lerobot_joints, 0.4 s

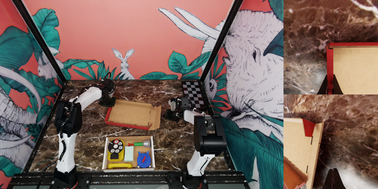R joints 0 99 52 -14 -30 10, 375 -220 37, 41 49 -77, 7 -86 -51, 0. L joints -19 127 103 -51 -2 -9, 461 153 39, 24 -5 -97, -16 -99 1, 9. Camera -126 -58 870, 64 -1 -77, -1 -100 0
{"right_j1.pos": 0.3, "right_j2.pos": 99.3, "right_j3.pos": 51.6, "right_j4.pos": -13.7, "right_j5.pos": -30.0, "right_j6.pos": 10.2, "right_grip.pos": 0, "left_j1.pos": -18.9, "left_j2.pos": 127.0, "left_j3.pos": 102.9, "left_j4.pos": -51.4, "left_j5.pos": -2.2, "left_j6.pos": -9.4, "left_grip.pos": 9}

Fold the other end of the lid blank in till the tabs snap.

{"right_j1.pos": 0.3, "right_j2.pos": 101.4, "right_j3.pos": 50.7, "right_j4.pos": -13.2, "right_j5.pos": -31.7, "right_j6.pos": 10.0, "right_grip.pos": 0, "left_j1.pos": -18.7, "left_j2.pos": 127.3, "left_j3.pos": 102.3, "left_j4.pos": -50.7, "left_j5.pos": -2.7, "left_j6.pos": -9.6, "left_grip.pos": 0}
